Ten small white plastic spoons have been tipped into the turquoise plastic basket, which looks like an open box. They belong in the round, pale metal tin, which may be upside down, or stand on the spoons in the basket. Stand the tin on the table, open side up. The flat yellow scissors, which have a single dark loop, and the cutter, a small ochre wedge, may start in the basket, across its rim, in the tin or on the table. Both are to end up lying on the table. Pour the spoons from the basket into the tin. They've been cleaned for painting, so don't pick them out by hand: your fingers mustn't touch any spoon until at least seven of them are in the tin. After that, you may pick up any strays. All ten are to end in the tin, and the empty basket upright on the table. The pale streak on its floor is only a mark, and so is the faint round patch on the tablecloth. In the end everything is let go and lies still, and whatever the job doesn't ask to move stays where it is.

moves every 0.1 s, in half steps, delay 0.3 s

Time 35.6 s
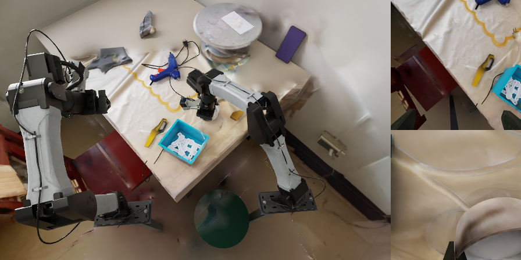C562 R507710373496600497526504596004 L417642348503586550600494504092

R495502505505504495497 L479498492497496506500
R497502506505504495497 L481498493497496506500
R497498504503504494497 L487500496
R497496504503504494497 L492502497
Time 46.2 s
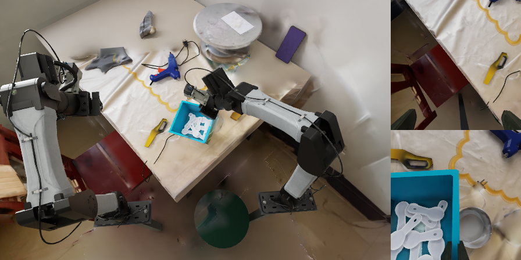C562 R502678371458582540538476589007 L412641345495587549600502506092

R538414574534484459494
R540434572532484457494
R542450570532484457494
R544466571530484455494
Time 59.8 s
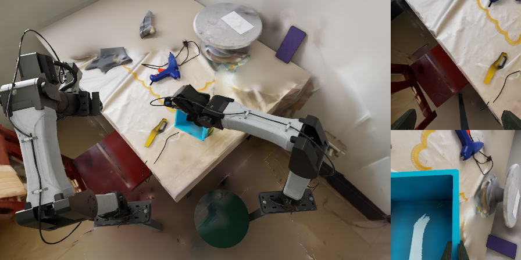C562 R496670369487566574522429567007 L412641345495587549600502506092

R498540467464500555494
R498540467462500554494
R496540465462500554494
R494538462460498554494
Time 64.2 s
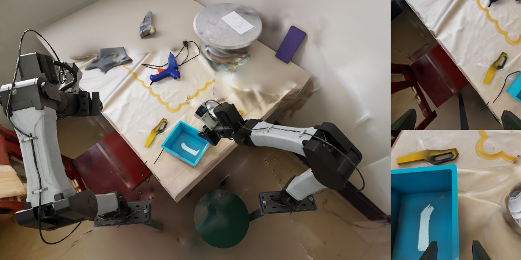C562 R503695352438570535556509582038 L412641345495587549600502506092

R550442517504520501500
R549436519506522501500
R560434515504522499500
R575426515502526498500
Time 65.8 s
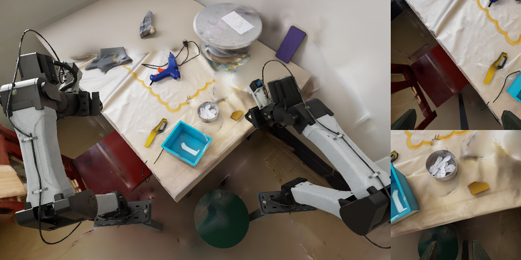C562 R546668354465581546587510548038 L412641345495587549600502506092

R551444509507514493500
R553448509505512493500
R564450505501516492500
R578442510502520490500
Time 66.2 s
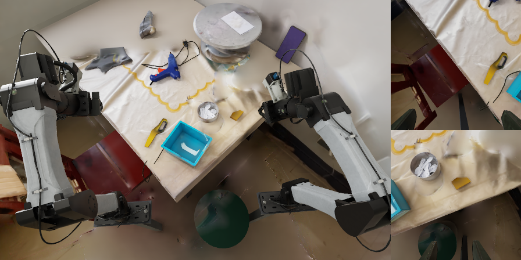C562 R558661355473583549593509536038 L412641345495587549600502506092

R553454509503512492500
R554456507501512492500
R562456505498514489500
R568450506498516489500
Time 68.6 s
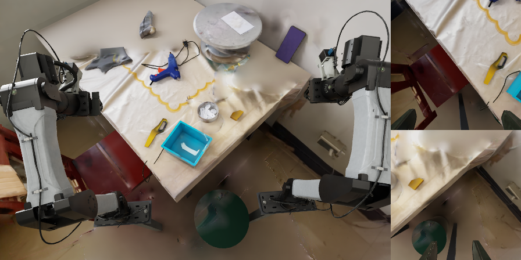C562 R590643357496588547600502504038 L412641345495587549600502506092

hold
hold
hold
hold
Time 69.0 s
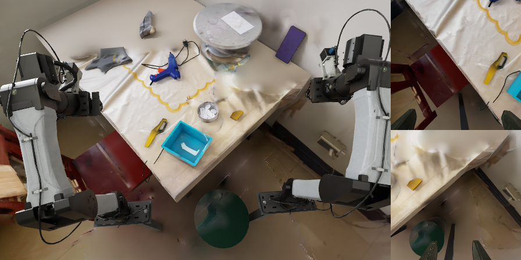C562 R590642356498588548600500504038 L412641345495587549600502506092

hold
hold
hold
hold
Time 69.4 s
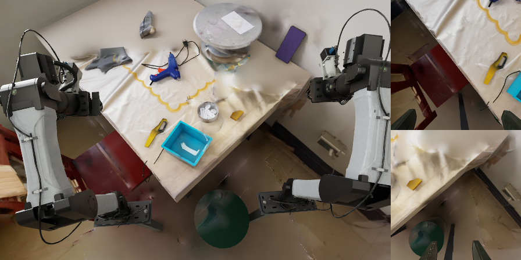C562 R590642356498588548600500504038 L412641345495587549600502506092

hold
hold
hold
hold
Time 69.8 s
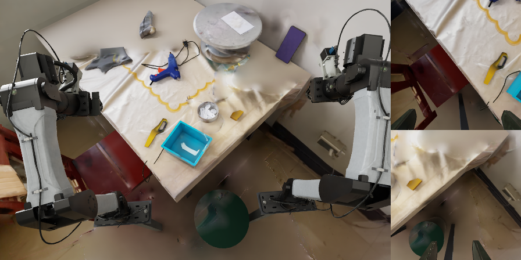C562 R590642356498588548600500504038 L412641345495587549600502506092

hold
hold
hold
hold
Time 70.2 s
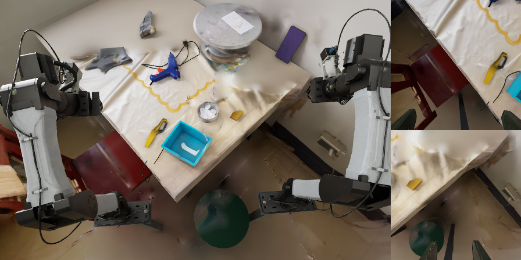C562 R590642356498588548600500504038 L412641345495587549600502506092

done
